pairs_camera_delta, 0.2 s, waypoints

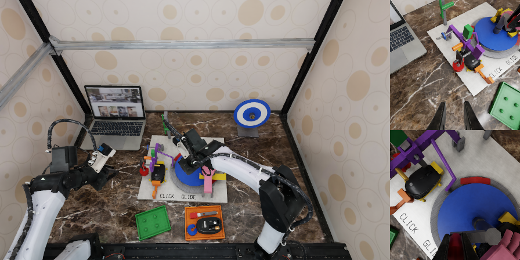R -34 140 862, -34 29 89, 73 -52 45, 16. L -307 153 772, 44 3 90, 79 47 -40, 24. Camera 879, 0 -65 -76

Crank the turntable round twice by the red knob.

R: position x=+38 y=+9 z=-15 rotation rx=-0.6 ry=+0.4 rz=+0.6 grip=-6 | L: position x=+0 y=+0 z=+0 rotation rx=-0.1 ry=-0.1 rz=+0.0 grip=+1
